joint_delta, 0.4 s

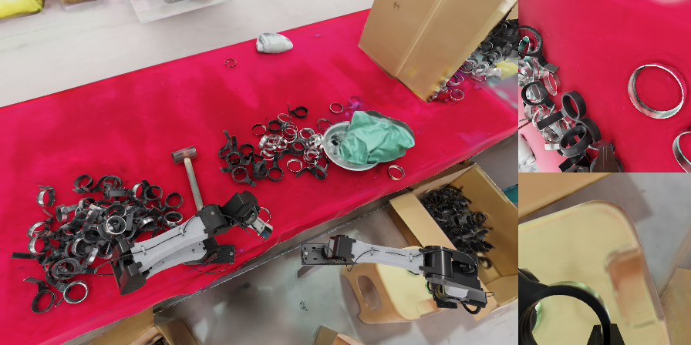R joints -107 152 89 -4 -4 -13, -140 -720 -168, -5 -39 -92, -100 7 2, 8. L joints -58 42 30 -37 -7 83, 143 43 123, 45 -49 -75, -50 55 -66, 0. Camera -173 36 978, 48 0 -88, -1 -100 0

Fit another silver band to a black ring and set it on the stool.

R499538533521503508492 L500500501500500500500
